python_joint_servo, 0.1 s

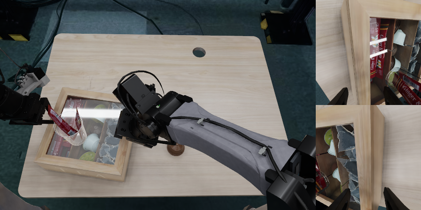R joints 45 93 65 -38 -6 58, 249 53 103, 20 37 -91, -16 -90 -40, 54. L joints 23 102 78 -76 25 34, 284 277 111, 0 -44 -90, -16 -89 43, 55. Camera 2 1 727, 47 -4 -88, -2 -100 3
right.servo_j([0.789, 1.623, 1.141, -0.663, -0.108, 1.014])
right.gripper.move(0.054)
left.servo_j([0.393, 1.780, 1.359, -1.328, 0.430, 0.597])
left.gripper.move(0.055)

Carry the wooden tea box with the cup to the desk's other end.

right.servo_j([0.799, 1.675, 1.094, -0.559, -0.101, 1.024])
right.gripper.move(0.053)
left.servo_j([0.369, 1.803, 1.275, -1.175, 0.432, 0.557])
left.gripper.move(0.054)
